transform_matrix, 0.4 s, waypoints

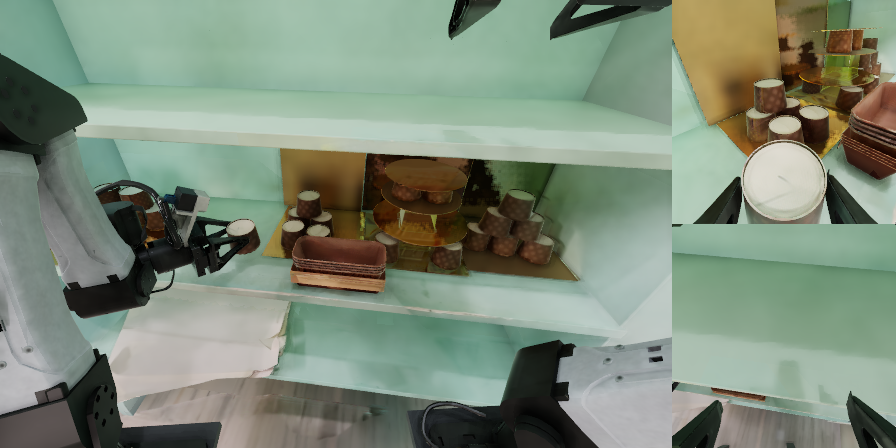R 194 -176 418, 83 -2 -55, -2 -100 2, 92. L 347 161 83, 57 -82 -7, -82 -57 -4, 56. Camera -94 -4 402, 82 -6 -56, -6 -100 2
right matrix: 0.553 -0.017 0.833 0.194 0.003 -1.000 -0.023 -0.176 0.833 0.015 -0.553 0.418; gripper: 0.092
left matrix: 0.007 -0.820 0.573 0.347 -0.086 -0.571 -0.816 0.161 0.996 -0.044 -0.075 0.083; gripper: 0.056

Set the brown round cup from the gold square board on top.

right matrix: 0.552 -0.018 0.833 0.194 0.002 -1.000 -0.023 -0.176 0.834 0.014 -0.552 0.418
left matrix: 0.043 -0.607 0.793 0.386 -0.048 -0.795 -0.605 0.324 0.998 -0.012 -0.063 0.121; gripper: 0.055
